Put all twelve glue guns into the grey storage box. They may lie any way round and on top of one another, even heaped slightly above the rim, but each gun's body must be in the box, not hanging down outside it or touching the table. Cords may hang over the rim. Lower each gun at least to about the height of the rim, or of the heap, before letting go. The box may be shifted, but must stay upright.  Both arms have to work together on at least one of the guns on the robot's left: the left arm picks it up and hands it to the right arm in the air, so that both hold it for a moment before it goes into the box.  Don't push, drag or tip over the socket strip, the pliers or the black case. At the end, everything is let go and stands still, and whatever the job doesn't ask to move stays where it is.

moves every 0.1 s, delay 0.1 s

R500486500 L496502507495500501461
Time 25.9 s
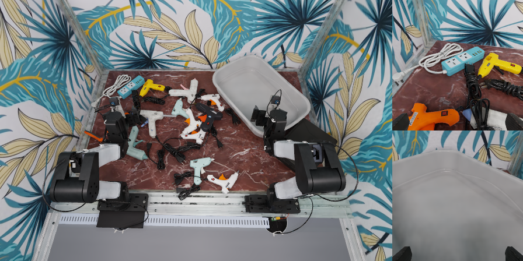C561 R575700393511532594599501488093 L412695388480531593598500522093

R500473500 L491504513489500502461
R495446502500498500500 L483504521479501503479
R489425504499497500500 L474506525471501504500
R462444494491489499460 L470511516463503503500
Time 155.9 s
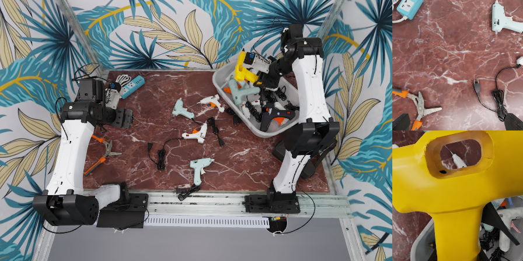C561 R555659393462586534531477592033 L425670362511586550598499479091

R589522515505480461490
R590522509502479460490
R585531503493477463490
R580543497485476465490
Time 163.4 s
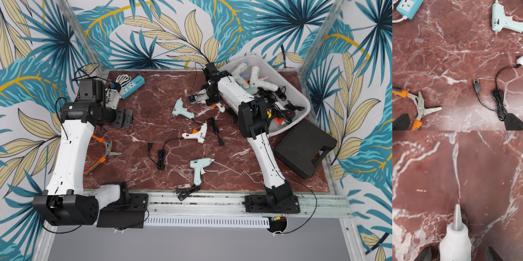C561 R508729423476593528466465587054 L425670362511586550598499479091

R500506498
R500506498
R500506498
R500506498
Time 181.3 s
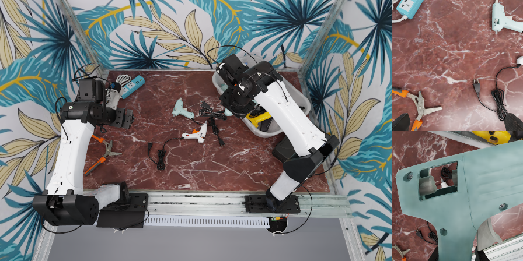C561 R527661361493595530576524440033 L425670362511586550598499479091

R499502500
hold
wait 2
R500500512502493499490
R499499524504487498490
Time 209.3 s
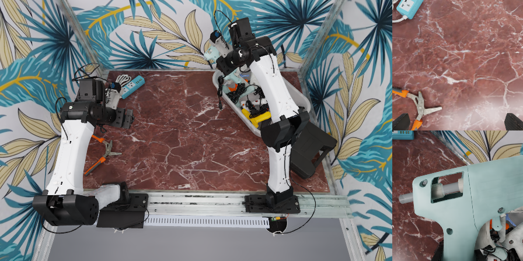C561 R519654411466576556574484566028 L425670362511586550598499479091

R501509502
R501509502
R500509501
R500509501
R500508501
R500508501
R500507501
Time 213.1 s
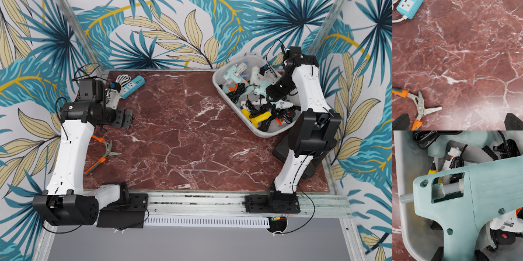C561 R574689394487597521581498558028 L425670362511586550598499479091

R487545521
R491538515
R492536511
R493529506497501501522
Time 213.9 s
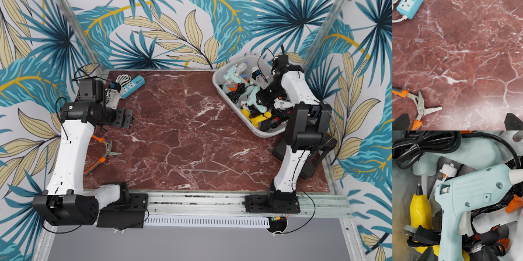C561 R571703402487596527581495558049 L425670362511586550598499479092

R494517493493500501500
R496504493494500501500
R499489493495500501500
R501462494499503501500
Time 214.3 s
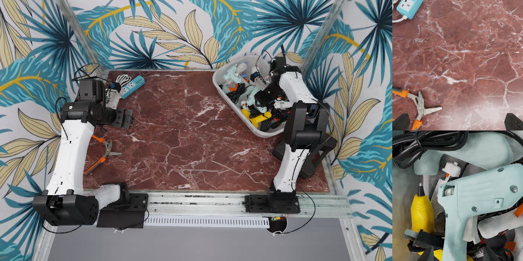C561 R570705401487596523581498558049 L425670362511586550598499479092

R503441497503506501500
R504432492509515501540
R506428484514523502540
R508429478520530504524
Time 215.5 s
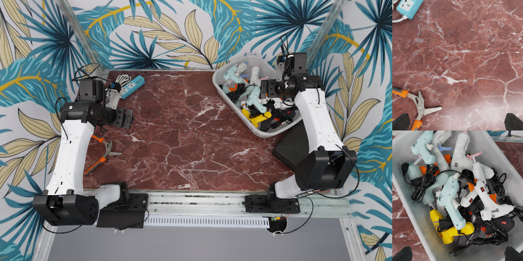C561 R572669392500579561600498502092 L425670362511586550598499479092

R503487504507503500500
R503486502506502499500
R503487502506502499500
R502488501505501499500
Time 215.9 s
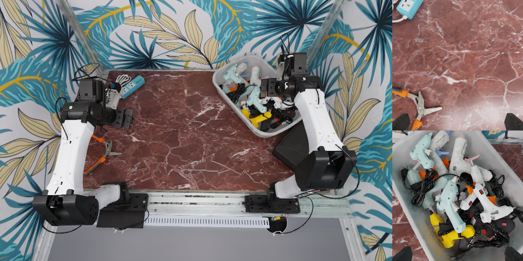C561 R573668393501577563600499500092 L425670362511586550598499479092

R501491501504501500500
R501496501
hold
hold
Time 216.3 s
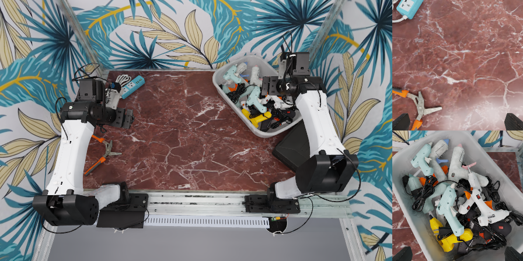C561 R573665393502574567600499499092 L425670362511586550598499479092

R500502500
R500502500
R500502500
R500502500
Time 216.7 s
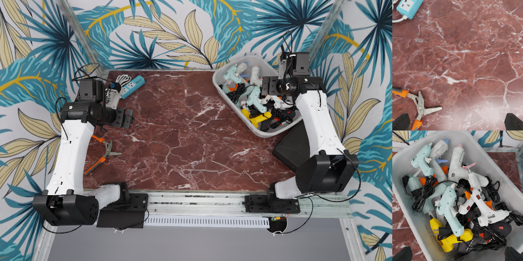C561 R573665393502574567600499499092 L425670362511586550598499479092

R500502500
hold
hold
hold
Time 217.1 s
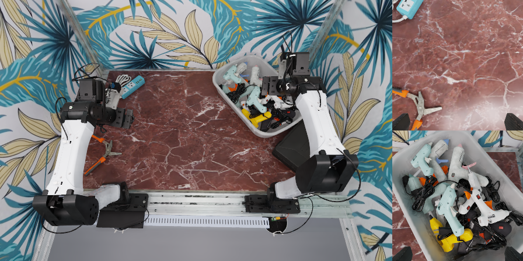C561 R573665393502574567600499499092 L425670362511586550598499479092

hold
hold
hold
hold
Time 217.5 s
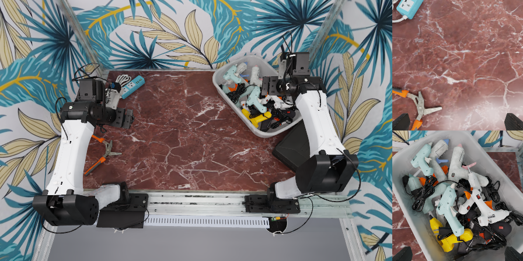C561 R573665393502574567600499499092 L425670362511586550598499479092

done
